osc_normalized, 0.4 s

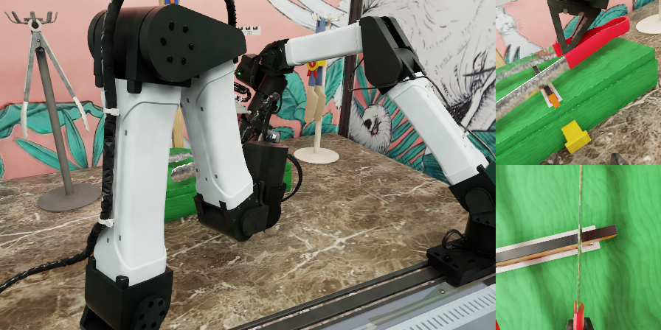R 451 -29 109, 8 47 -88, 98 -19 -1, 3. L 274 22 102, 92 -32 -21, -37 -88 -29, 34. Camera -320 291 410, 84 -37 -38, -40 -91 0

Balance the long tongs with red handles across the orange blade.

[0.002, 0.000, -0.014, 0.000, 0.000, 0.000, 1.00, 0.000, 0.000, 0.000, 0.000, 0.000, 0.000, 0.26]
